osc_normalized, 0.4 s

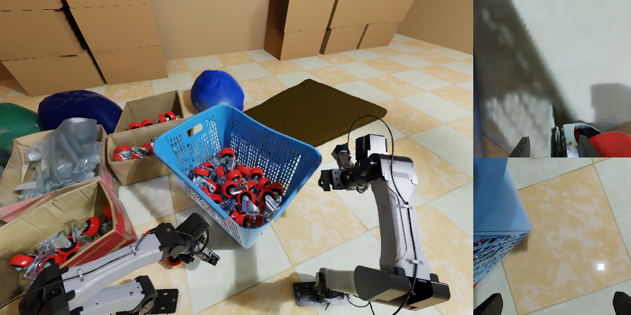R 279 -350 297, 46 2 -89, 1 -100 -2, 92. L 160 152 69, 26 -12 -96, -83 48 -28, 42. Camera -90 13 833, 68 -4 -73, -4 -100 1

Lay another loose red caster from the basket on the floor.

[0.000, 0.000, 0.000, 0.000, 0.000, 0.000, -1.00, 0.001, 0.000, 0.022, -0.001, -0.006, -0.002, -0.24]
